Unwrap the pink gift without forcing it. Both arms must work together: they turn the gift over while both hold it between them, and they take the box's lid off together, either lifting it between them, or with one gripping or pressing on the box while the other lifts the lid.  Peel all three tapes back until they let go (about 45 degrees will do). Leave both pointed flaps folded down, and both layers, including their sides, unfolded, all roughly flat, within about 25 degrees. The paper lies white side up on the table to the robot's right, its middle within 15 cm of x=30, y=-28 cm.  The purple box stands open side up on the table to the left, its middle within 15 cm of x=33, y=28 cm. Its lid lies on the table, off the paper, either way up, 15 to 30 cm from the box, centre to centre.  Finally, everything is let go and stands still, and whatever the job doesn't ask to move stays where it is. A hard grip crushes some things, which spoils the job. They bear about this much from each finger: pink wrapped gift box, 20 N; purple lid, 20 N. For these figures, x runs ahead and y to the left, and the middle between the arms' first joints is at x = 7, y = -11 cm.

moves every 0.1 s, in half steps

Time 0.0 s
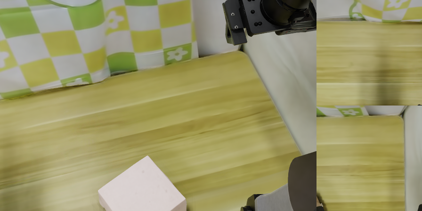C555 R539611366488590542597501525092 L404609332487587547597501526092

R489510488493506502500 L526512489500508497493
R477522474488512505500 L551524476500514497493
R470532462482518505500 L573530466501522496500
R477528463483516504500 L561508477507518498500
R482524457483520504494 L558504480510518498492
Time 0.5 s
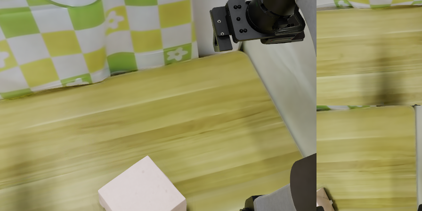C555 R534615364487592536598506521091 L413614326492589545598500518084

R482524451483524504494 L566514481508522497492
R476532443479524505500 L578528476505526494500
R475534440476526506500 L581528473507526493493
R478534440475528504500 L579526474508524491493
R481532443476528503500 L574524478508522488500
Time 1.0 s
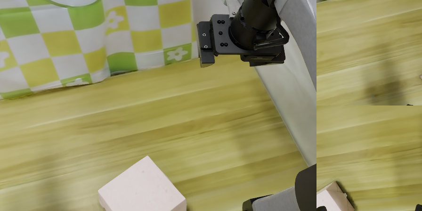C555 R527622357487596526599511509087 L427622320501590545600499501072

R481536443475528504493 L574526478508524488492
R483538441475530504493 L575528479508524488492
R486532444476528503500 L568524481508522488500
R481534446475528504500 L568526481506522487493
R479536446475528507500 L568530481506524487493
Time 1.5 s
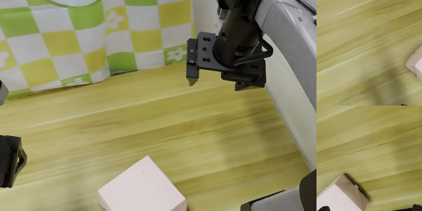C555 R522629351488598515599514493081 L440629315512589544598495483059

R483532450476524506500 L563526484505522488500
R480534450475526507493 L564528482505522488492
R475536450474528511493 L566530484506524487492
R478532456478524510500 L552526487505518488500
R474534458475526510500 L550528486506520487493
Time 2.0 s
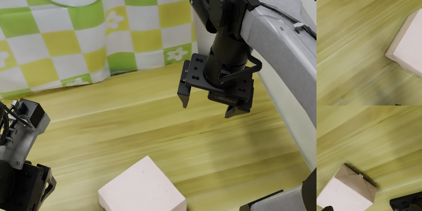C555 R519638344487599501596513477074 L451638309522589540594492466049

R471538461475528513500 L556532488506524487493
R469550456470532513494 L567544482505532486489
R468556455465534515494 L568546481505534483492
R467554459465534515493 L564544485505534480488
R467554465465534515500 L563542487505536480492
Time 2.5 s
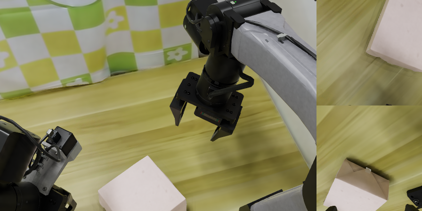C555 R515648338480597489590514458066 L460650305533589533585487450031

R468558466463532515495 L562540488505538480489
R471558469463534515500 L562540488507544480493
R474558472463534515495 L555542490509546481489
R477556474463534515500 L551542492509548481492
R483538482471526512500 L544522496510538482495
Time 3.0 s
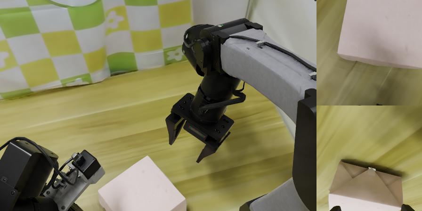C555 R511659334472593476581510442059 L466661302543587525573482435015

R486534482472524510500 L538516499510536482494
R488530484475524510500 L534516501508534483494
R490534478472524510500 L530524497505532486500
R492522479475518507500 L524516497504526487500
R492516482478516507493 L521508497506524487493
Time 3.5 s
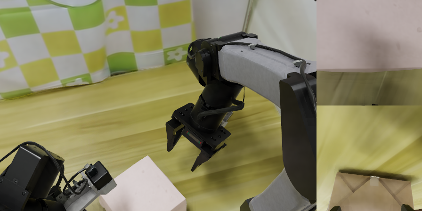C555 R510667334464588470573506432058 L470667301551584518560480423004

R493514483481514507493 L518506500506522487493
R496516480478516507500 L515510498504520487500
R499518477476514506500 L515512498502520489500
R497516479476514506500 L515510498502520489500
R496514478478514504500 L515508498504520487500
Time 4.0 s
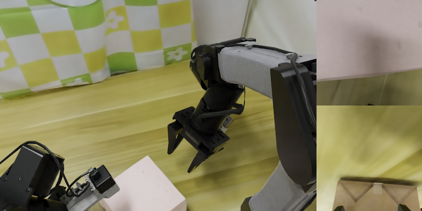C555 R509670334460586467569504427053 L470671301554583514553479418000

R496510478479512505500 L514506496504516487500
R496504478482510505500 L514500496502514489500
R499500477483508504500 L514494496502510491500
R499498477485506502500 L513490498502508491500
R500498476485506502500 L511490497502506491500
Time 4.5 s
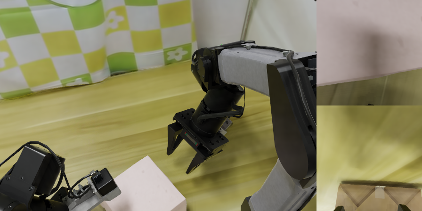C555 R509672335458585467567504426053 L471673301555583511550478416000

R500498476483506501500 L511490497502508491500
R501496474483506501500 L508492497501506493500
R502496477486506501500 L507494498500504494500
R503496479487504499500 L504496498
R503494481490502499500
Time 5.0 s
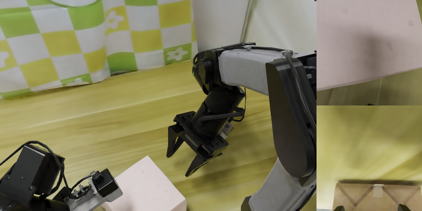C555 R508672333456583465565502424053 L472672300558581510547477415000

R504496487493500499500
R502496491
R501498496
hold
hold
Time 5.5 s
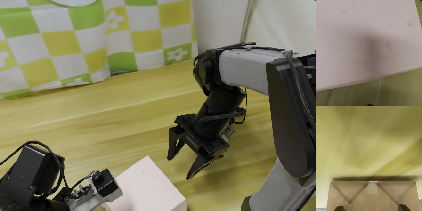C555 R509671331457582462565499424053 L472672300558581510546477415000

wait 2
R489510488501504501500 L506508508500502500500
R480516474500506500500 L511516515500506500500
R477518474503508500500 L514518515500508500500
R471510490510504504500 L519516517500506500500
R466506505516504506500 L524508519504504498500
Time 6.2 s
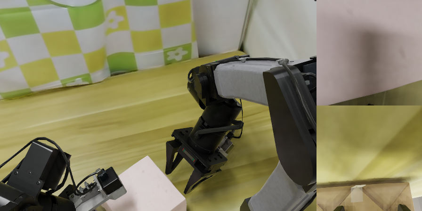C555 R507674325458580458563493422053 L473675303558581507545476414000

R471504512514504505500 L522500517505504497500
R475500510513502506500 L521496516505502497500
R479496511512502508500 L518492516505500497500
R481494510510502509500 L518488519507500495500
R481492507508500509500 L517488518507500495500
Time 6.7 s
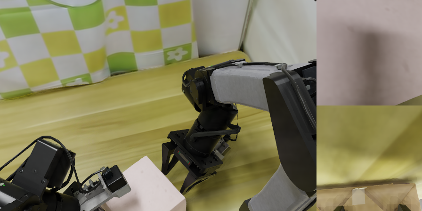C555 R505675324457581460561493421053 L475675304559581508544477413000

R480492504506498511500 L518486522510500495500
R480490501506498511500 L520482526512500492500
R479488500505498512500 L523478531514500491500
R479488500505498512500 L523478531514500491500
R479488500505498512500 L523478531514500491500
R480488498505498512500 L523478531514500491500
R480488498505498512500 L523478531514500491500
R481490497503498511500 L521478530514500491500
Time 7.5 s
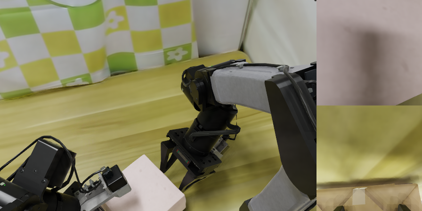C555 R505675325456581462561496421053 L475675304559581508544476413000

R485492492499498510500 L521478530515500492500
R487494491498498509500 L521478530515502492500
R488494492496498507500 L521478530515502492500
R488494492496498507500 L521476530515502492500
R488492492496498507500 L521476530515502492500
R488492492496498507500 L521478530515502492500
R487492491496498507500 L521476530515502492500
R488492492496498507500 L521476530515502492500
R488494492496498507500 L521476530515502492500
R488494492496498507500 L521476530515502492500
R488492492496498507500 L521476530515502492500
R500500500500500500500 L500500500500500500500
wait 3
R502500507500496500500 L500498497500498500500
R503498511501494501500 L498498496501496501500
R505498515501492501500 L497496495501494501500
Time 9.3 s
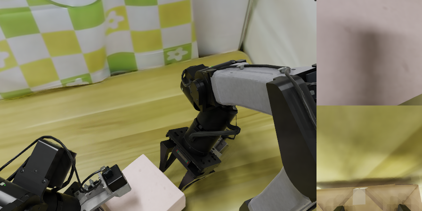C555 R504675325456582463562498421053 L475675304559581508545476414000

R508498521501492501500 L497496492503494500500
R510496525500490500500 L494498492501492501500
R511496526501490499500 L492502488500492503500
R513496522500492497500 L492506488499494504500
R514498518501496496500 L489512488497494506500
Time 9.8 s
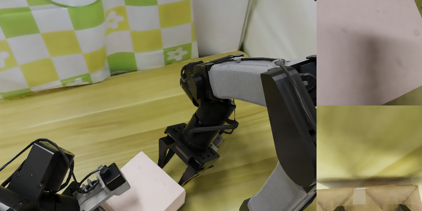C555 R504674327455580461566501425053 L476673304560579512547477414000

R515500516500498494500 L489516488496496507500
R515502513501500493500 L489516488496496507500
R516502515501500493500 L488516489496498507500
R517504518502500491500 L488514489497498506500
R515504516502500491500 L490514491496498504500
